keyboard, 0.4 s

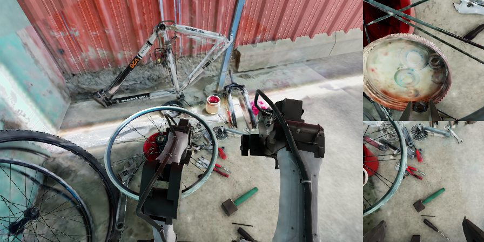R 241 501 335, 2 87 48, 100 1 -6, 92. L -38 723 409, -10 99 10, 94 13 -31, 17. Camera 924, -2 73 68, 100 3 0

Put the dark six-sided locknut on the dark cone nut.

L> d2 r36 w1 k1 x2
